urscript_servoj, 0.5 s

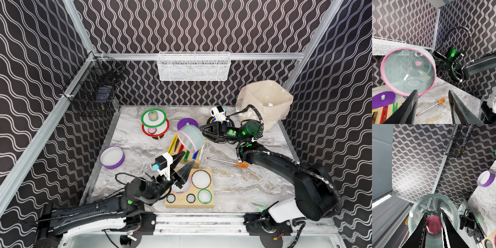R joints 29 85 52 56 -59 92, 268 5 348, 1 98 20, 30 19 -94, 21. L joints -72 35 24 26 -25 -4, 151 60 328, 67 -71 21, -74 -65 16, 48. Camera -130 56 870, 63 1 -77, 1 -100 -1
servoj([0.5136, 1.4917, 0.8990, 0.9759, -1.0272, 1.6031]) # right
rq_move(196) # right
servoj([-1.2575, 0.6165, 0.4115, 0.4462, -0.4336, -0.0733]) # left
rq_move(121) # left

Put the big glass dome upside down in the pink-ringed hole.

servoj([0.5118, 1.4921, 0.8996, 0.9617, -1.0346, 1.5975]) # right
rq_move(255) # right
servoj([-1.2528, 0.6165, 0.4259, 0.4838, -0.4292, -0.0742]) # left
rq_move(118) # left
